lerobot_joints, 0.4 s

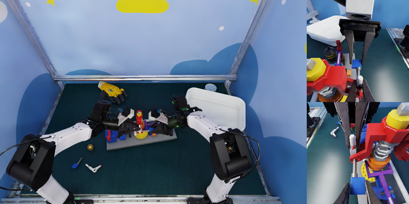R joints 18 99 67 -34 -54 -59, 315 -61 141, -1 84 -54, 100 -1 -4, 23. L joints -24 96 55 3 59 28, 308 13 166, 3 -94 -33, -100 -6 7, 10. Camera -125 -58 883, 64 -1 -77, -1 -100 0
{"right_j1.pos": 18.3, "right_j2.pos": 99.1, "right_j3.pos": 67.2, "right_j4.pos": -33.6, "right_j5.pos": -53.8, "right_j6.pos": -58.5, "right_grip.pos": 24, "left_j1.pos": -23.6, "left_j2.pos": 95.6, "left_j3.pos": 55.3, "left_j4.pos": 2.8, "left_j5.pos": 58.7, "left_j6.pos": 28.4, "left_grip.pos": 11}

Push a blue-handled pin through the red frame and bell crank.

{"right_j1.pos": 20.3, "right_j2.pos": 99.7, "right_j3.pos": 67.1, "right_j4.pos": -29.8, "right_j5.pos": -53.5, "right_j6.pos": -56.4, "right_grip.pos": 0, "left_j1.pos": -23.6, "left_j2.pos": 95.7, "left_j3.pos": 55.4, "left_j4.pos": 2.6, "left_j5.pos": 58.7, "left_j6.pos": 28.5, "left_grip.pos": 5}
